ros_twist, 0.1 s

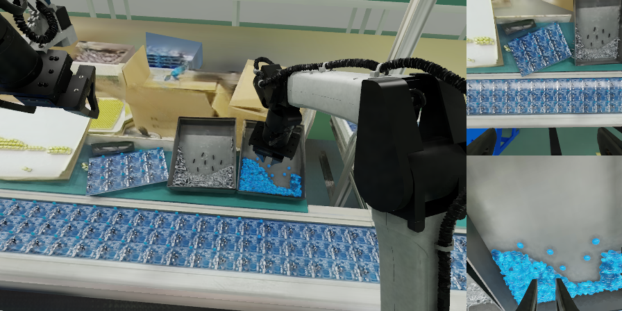R 447 -66 78, 29 3 -96, -27 -96 -12, 17. L 271 273 301, 46 0 -89, -1 -100 0, 94. Camera -65 0 527, 75 3 -66, 7 -100 4

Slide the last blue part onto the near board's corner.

right_twist: {linear: {x: 0.032, y: 0.000, z: -0.002}, angular: {x: 0.01, y: -0.04, z: -0.06}}
right_gripper: {position: 0.017}
left_twist: {linear: {x: 0.000, y: 0.000, z: 0.000}, angular: {x: 0.00, y: 0.00, z: 0.00}}
left_gripper: {position: 0.094}
